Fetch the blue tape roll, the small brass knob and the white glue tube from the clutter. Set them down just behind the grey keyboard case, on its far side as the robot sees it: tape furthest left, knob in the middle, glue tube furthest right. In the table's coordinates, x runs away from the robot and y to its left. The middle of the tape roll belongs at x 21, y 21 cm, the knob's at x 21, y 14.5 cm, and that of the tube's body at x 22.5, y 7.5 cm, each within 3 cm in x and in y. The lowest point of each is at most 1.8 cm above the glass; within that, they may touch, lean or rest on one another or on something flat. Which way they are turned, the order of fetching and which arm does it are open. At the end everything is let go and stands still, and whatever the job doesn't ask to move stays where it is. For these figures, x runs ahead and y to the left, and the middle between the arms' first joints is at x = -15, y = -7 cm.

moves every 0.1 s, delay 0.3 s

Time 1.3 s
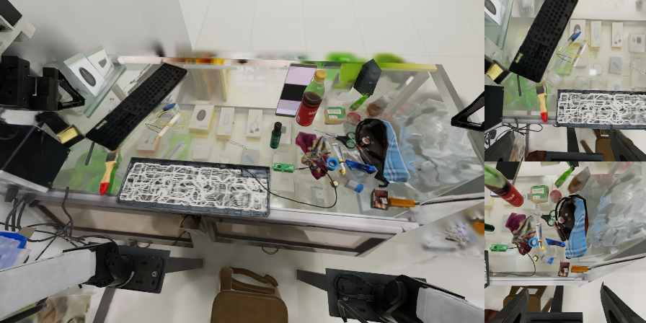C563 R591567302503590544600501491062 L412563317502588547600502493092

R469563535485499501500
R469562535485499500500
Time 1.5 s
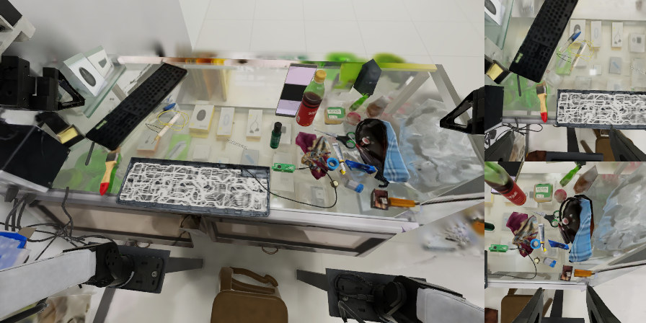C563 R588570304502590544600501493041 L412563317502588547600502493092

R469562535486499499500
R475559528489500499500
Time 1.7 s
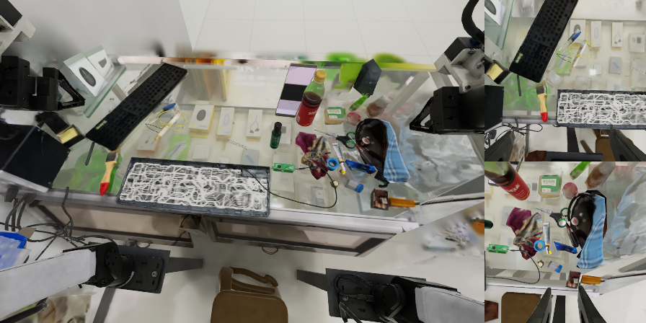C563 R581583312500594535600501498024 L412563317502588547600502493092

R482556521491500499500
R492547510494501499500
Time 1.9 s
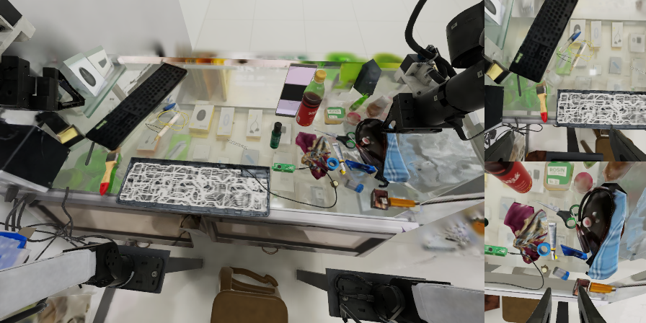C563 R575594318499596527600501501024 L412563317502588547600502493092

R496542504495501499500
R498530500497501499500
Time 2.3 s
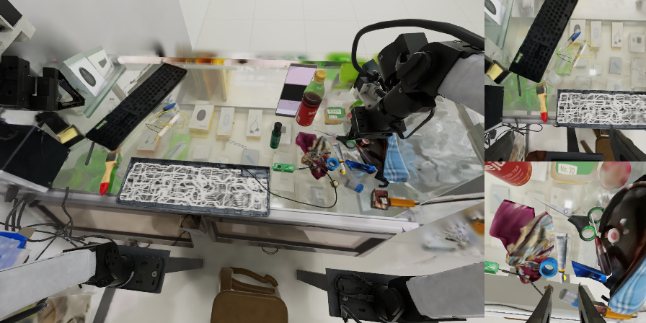C563 R570611325499598517600501503024 L412563317502588547600502493092

R499507501
R499504502
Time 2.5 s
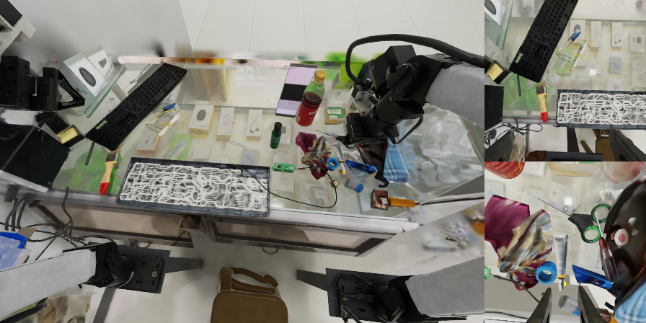C563 R570617325499599515600501504024 L412563317502588547600502493092

R499504501
R498503502
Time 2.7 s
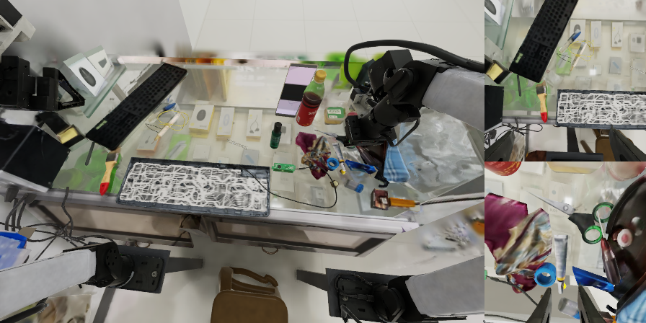C563 R570619324499599515600501504024 L412563317502588547600502493092

R499503502
R499503501
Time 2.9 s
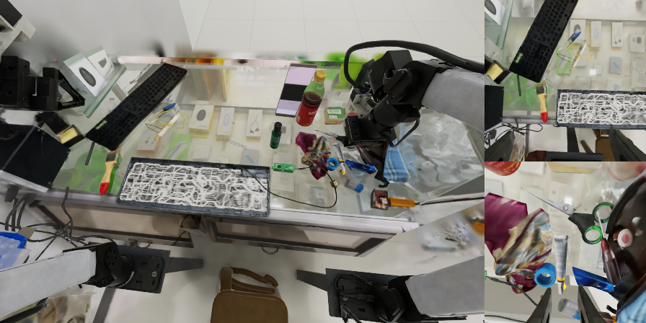C563 R570619324499599515600500504024 L412563317502588547600502493092

hold
hold
hold
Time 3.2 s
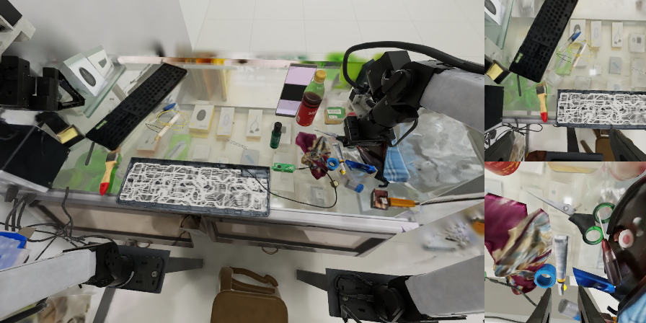C563 R570619325499599515600500503024 L412563317502588547600502493092

hold
hold
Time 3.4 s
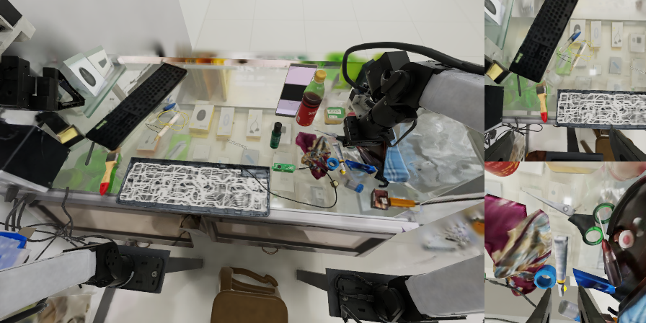C563 R569620325499599515600500503024 L412563317502588547600502493092

R497509501
R495518503
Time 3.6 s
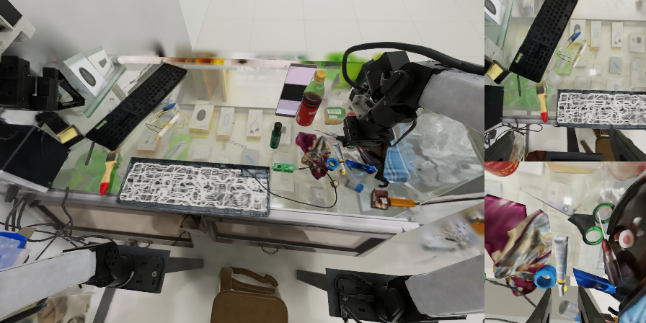C563 R569620325500599515600500503024 L412563317502588547600502493092

R495527501
R497530499
R499527498
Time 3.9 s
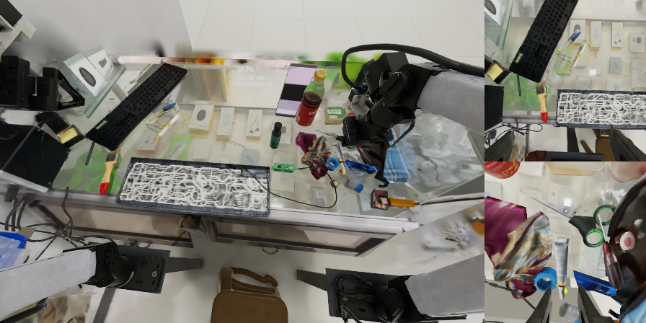C563 R569621326500599516600500503024 L412563317502588547600502493092

R500523498
R500516498
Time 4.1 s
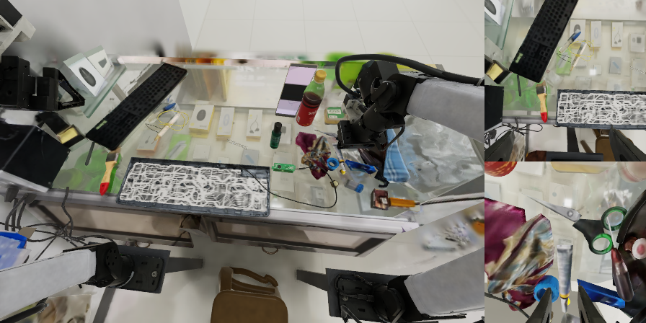C563 R568626326499599516600500503024 L412563317502588547600502493092

R500511498
R500505499
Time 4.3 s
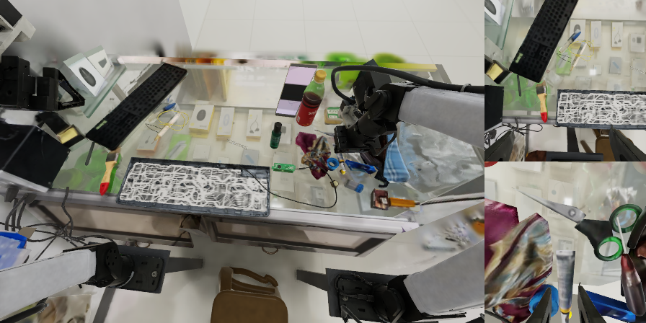C563 R568631326500599515600500503024 L412563317502588547600502493092

R500502500
hold
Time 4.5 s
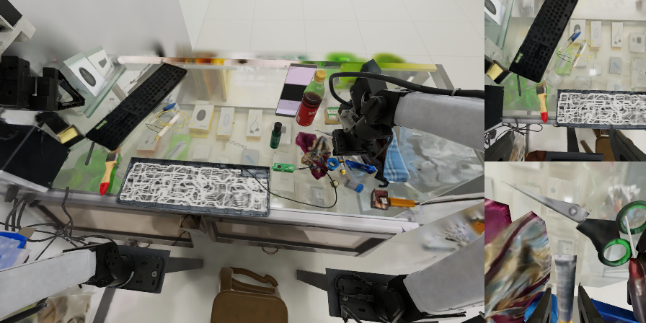C563 R568634325500599515600500503024 L412563317502588547600502493092

hold
R500500500500500500484
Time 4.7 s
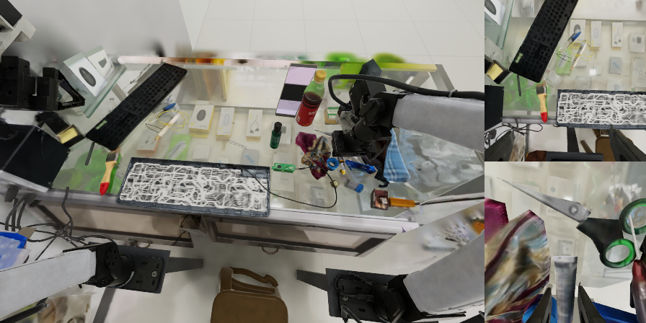C563 R568635325500599515600500503024 L412563317502588547600502493092

R500500500500500500484
R500500500500500500493
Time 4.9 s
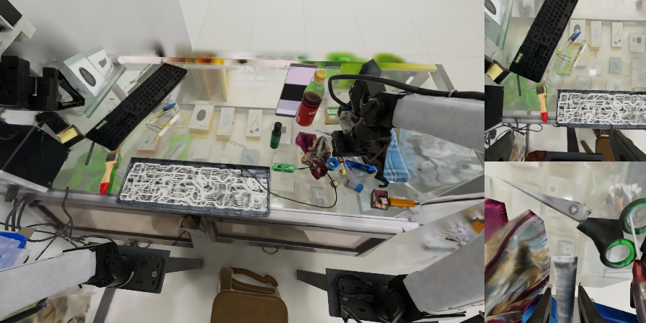C563 R568635325500599515600500503024 L412563317502588547600502493092

hold
hold
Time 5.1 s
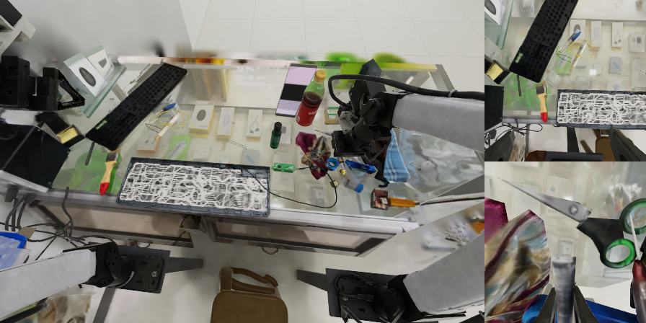C563 R568635325500599515600500503014 L412563317502588547600502493092

hold
R500481504506500500506
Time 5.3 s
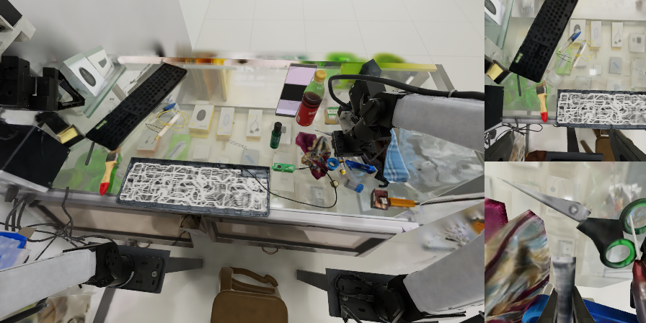C563 R568635325500599515600500503012 L412563317502588547600502493092

R499463509512500501500
R488442508515497501500
R476425508516495501500
R455429498511491500500
R441437495508489500500
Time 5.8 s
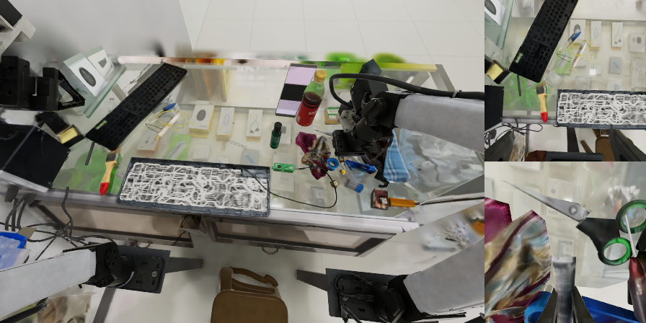C563 R567632326500598518600500503012 L412563317502588547600502493092

R432447490505487500500
R430452489504487501500
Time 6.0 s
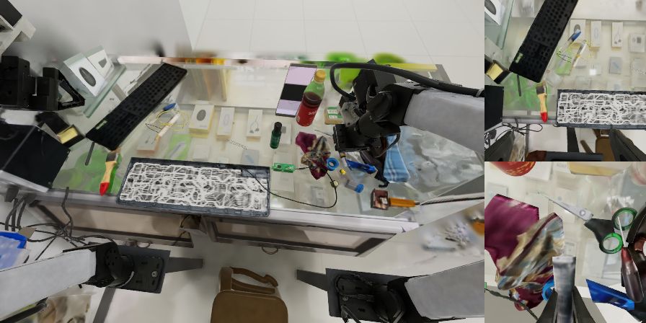C563 R563622325499597523600500507012 L412563317502588547600502493092

R427460494504486502500
R424471498504485503500
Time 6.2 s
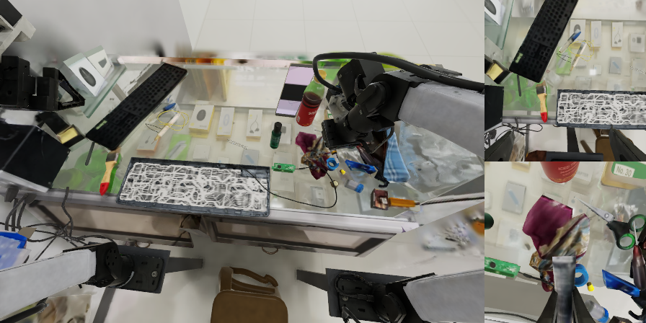C563 R551615322498597523599499516012 L412563317502588547600502493092

R423485505504484503500
R423492508505483503500
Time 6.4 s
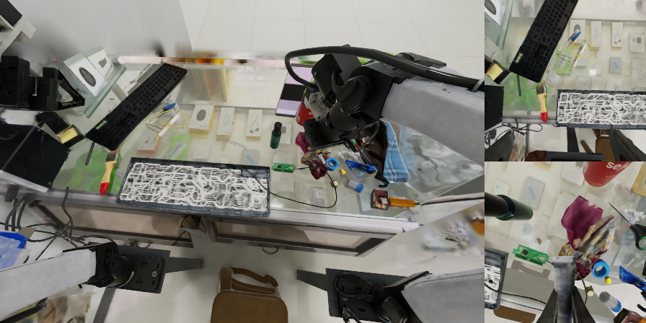C563 R542610320496597522597498524012 L412563317502588547600502493092

R424496517507483504500
R424498523508482505500
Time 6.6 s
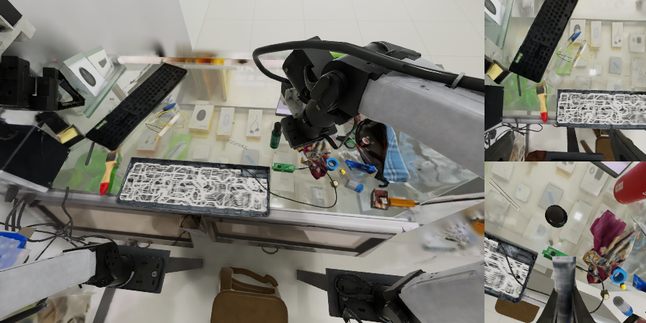C563 R525605319492597524593499536012 L412563317502588547600502493092

R427507529508482505500
R430516530507481505500
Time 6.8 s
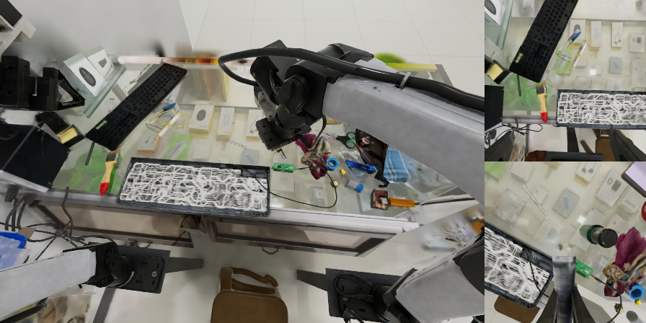C563 R515606320489596524590499543012 L412563317502588547600502493092

R437522528505483504500
R442525525504484504500
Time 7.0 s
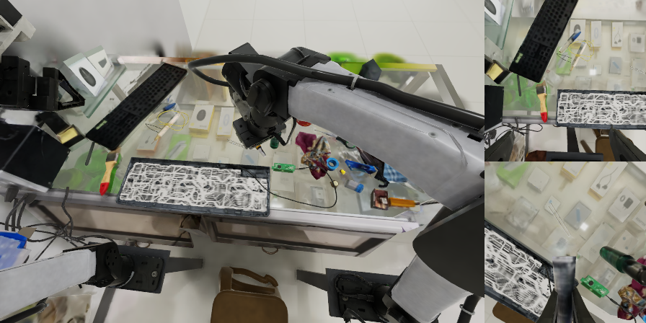C563 R499608324484595527585500553012 L412563317502588547600502493092

R452524520504487504500
R460523517504490505500
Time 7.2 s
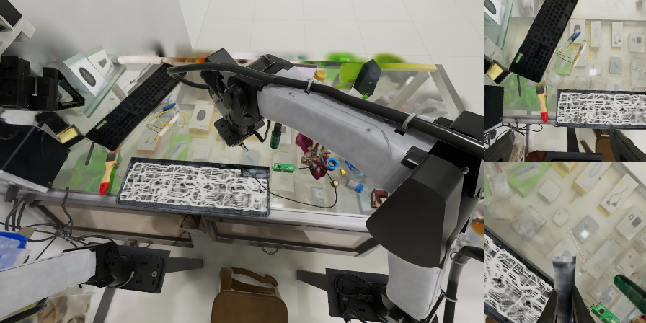C563 R488613329481594528580499560012 L412563317502588547600502493092

R472519511503493504500
R480517509502495504500
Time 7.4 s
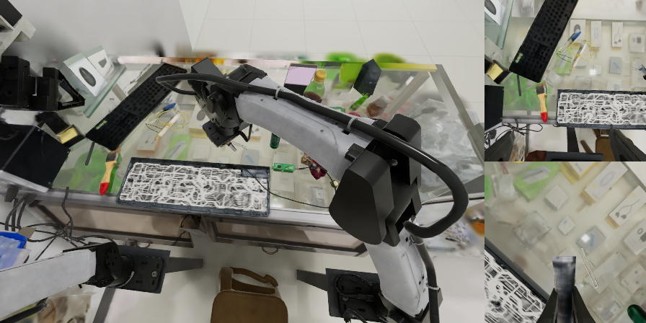C563 R479620333478594528576498565012 L412563317502588547600502493092

R487510506502496503500
R491504504502497503500
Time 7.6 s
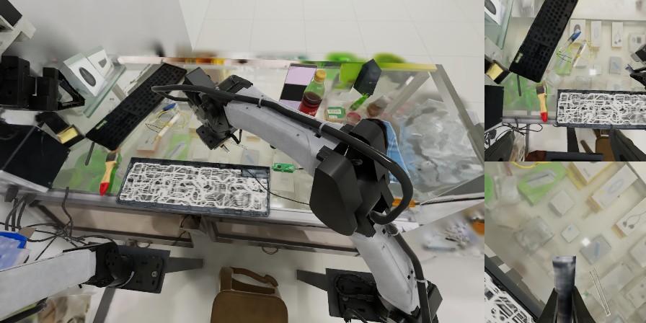C563 R473626335476593528574498568012 L412563317502588547600502493092

R493498502501497502500
R496498500500497501500
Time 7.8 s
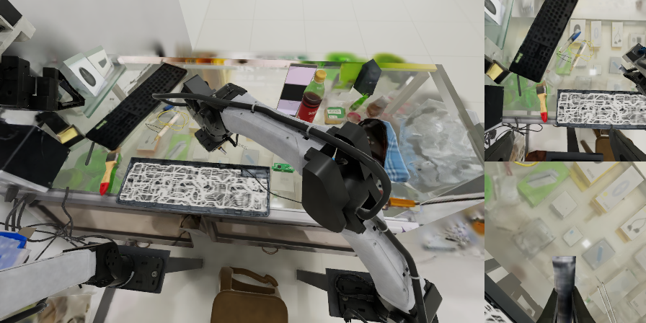C563 R471631337476593528573498568012 L412563317502588547600502493092

R497498499500497501500
R497497499500497501500
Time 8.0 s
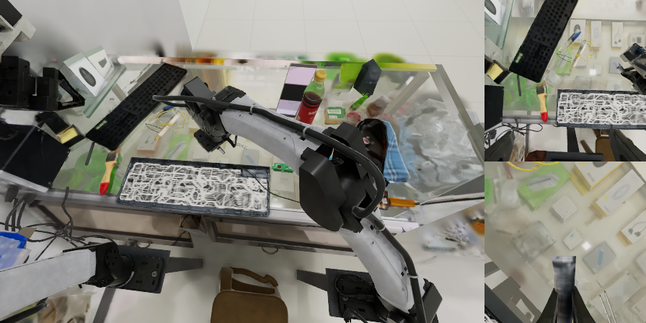C563 R470631338474592529573498569012 L412563317502588547600502493092

R497497499500497501500
R497497499500497501500
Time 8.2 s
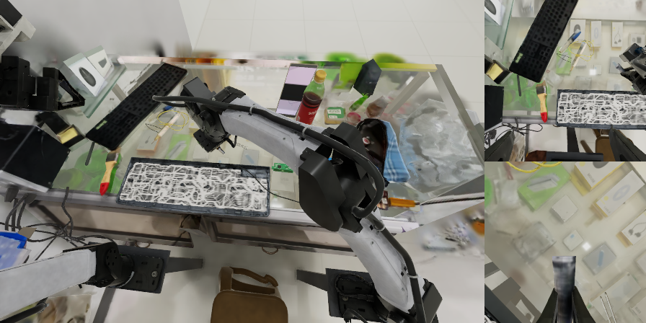C563 R470632338474592529573498569012 L412563317502588547600502493092

R497497499
R498497500
R498497500
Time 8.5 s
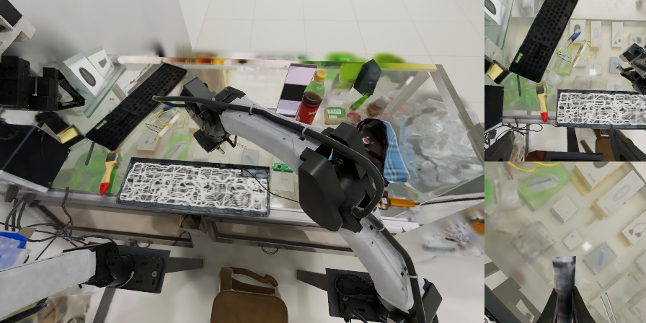C563 R470632337474592529572499569012 L412563317502588547600502493092

R499497501
R499497501
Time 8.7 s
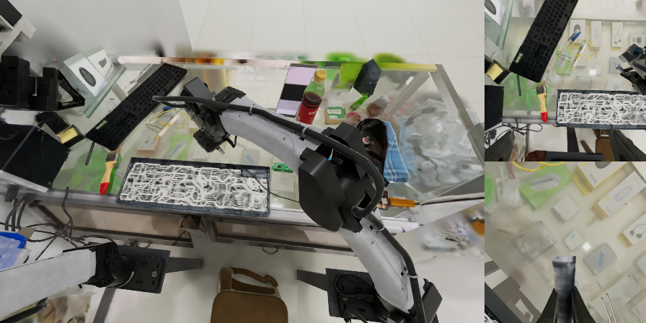C563 R470632337473592529571499570012 L412563317502588547600502493092

R499497501
R499497501
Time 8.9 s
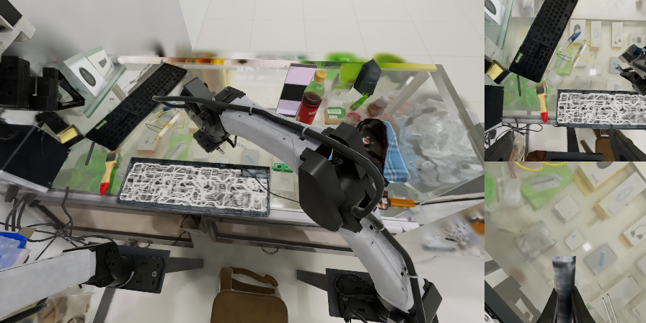C563 R470632337473592528571499571012 L412563317502588547600502493092

R499497501500500501524
R500498501500500500524
R500499501500500500513
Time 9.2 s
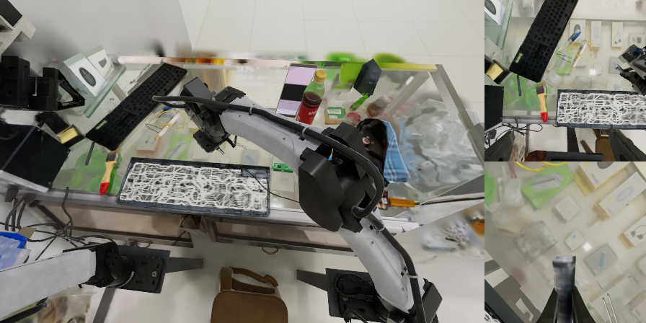C563 R469632337473592528571499571012 L412563317502588547600502493092

hold
R501503500
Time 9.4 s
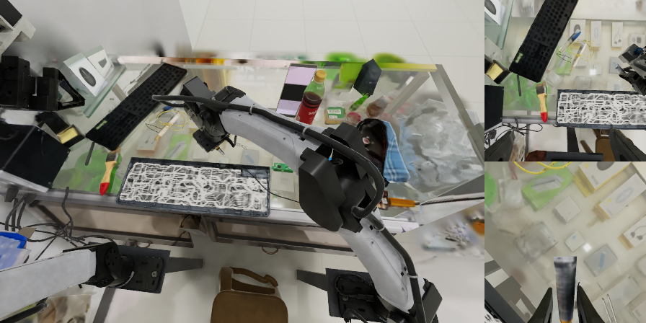C563 R469631337473592528571499571022 L412563317502588547600502493092

R502503500
R500483501502501502500
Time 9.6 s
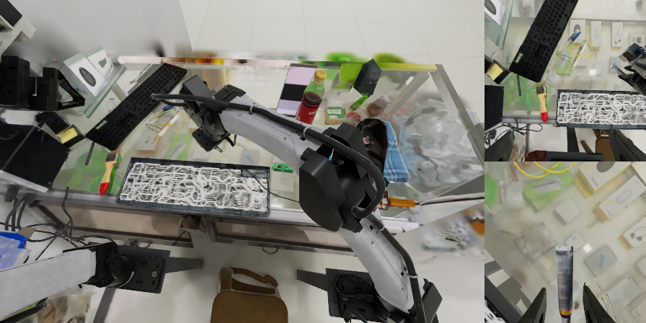C563 R469630337472592529571499571034 L412563317502588547600502493092

R499464503505501505500
R512447495506499506500
R525431488507498507500
R546434475506495506500
R561449468505493504500
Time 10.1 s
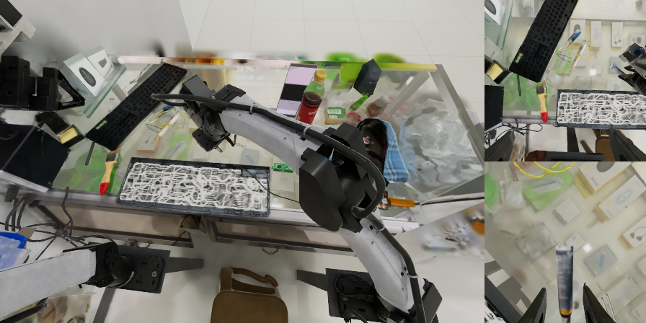C563 R469630337472592529571499571034 L412563317502588547600502493092

R575472464501492501514
R578485463500490499514
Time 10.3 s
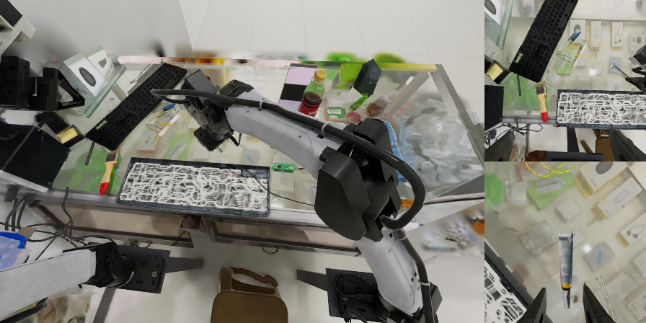C563 R473621333469590530569500572034 L412563317502588547600502493092

R578489465500488500506
R577487468501486501500
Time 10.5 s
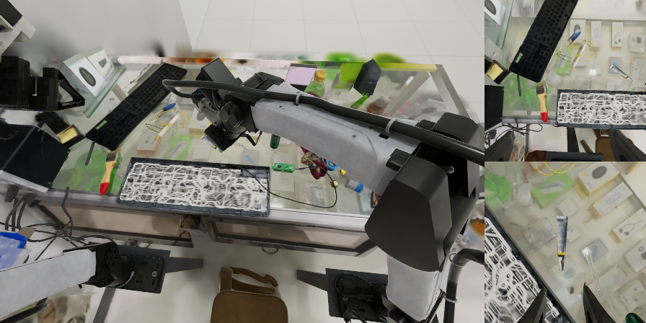C563 R483613328467589531567499574038 L412563317502588547600502493092

R578486477503485504500
R579488482503484505500
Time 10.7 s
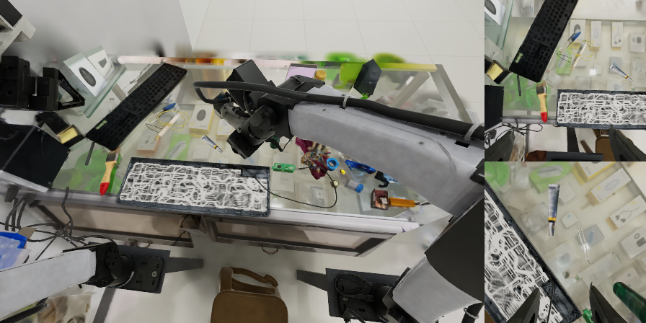C563 R497613322468591527564500576048 L412563317502588547600502493092

R580492486503482504500
R578494490504481505500
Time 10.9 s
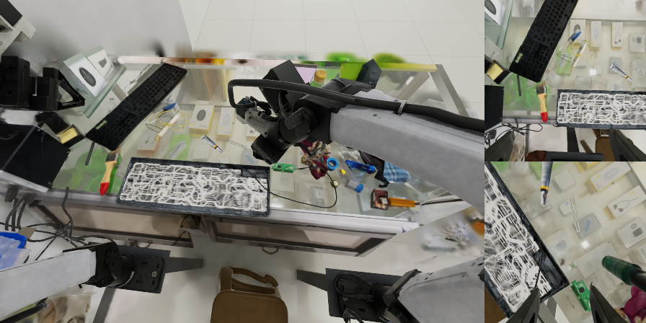C563 R511611318466590526561501579048 L412563317502588547600502493092

R575495493505480505500
R573495494506480506500
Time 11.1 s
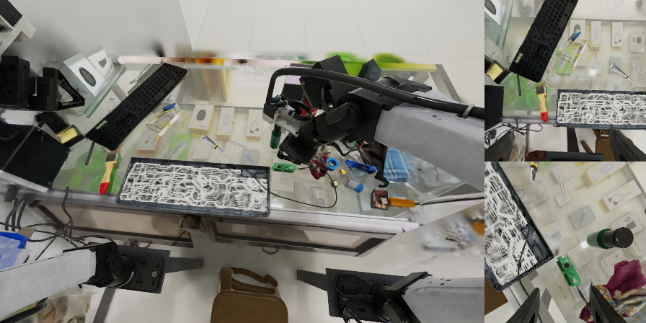C563 R526609316464590524558502582048 L412563317502588547600502493092

R562502497507481506500
R552510505508483505500
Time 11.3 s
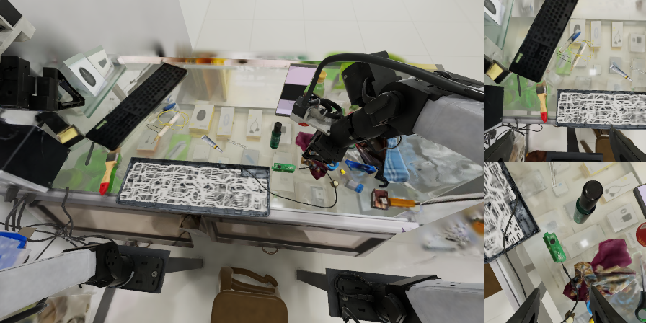C563 R541609316461590521554504584048 L412563317502588547600502493092

R525522506507485504500
R504529504506488503500
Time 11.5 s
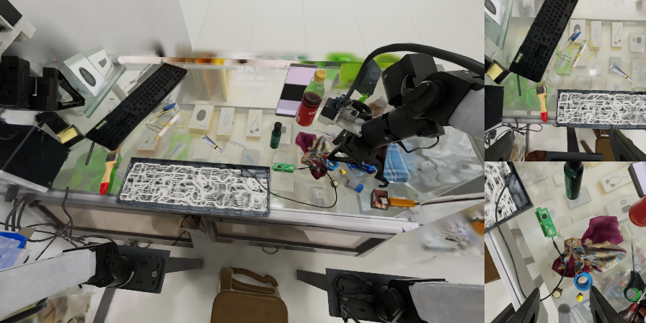C563 R554609314458589518549506587048 L412563317502588547600502493092

R493525500504492503500
R491523493500495503500
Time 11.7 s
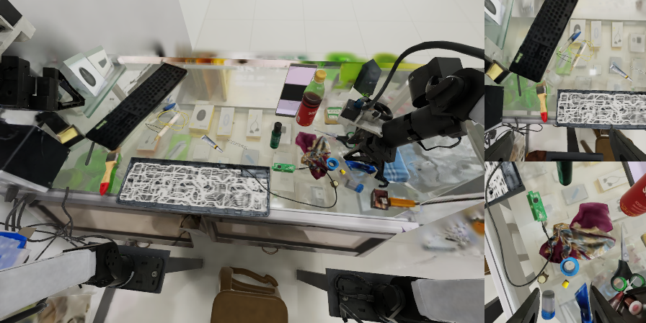C563 R563612316455588517544504590048 L412563317502588547600502493092

R492515492499497503500
R493509492499498503500
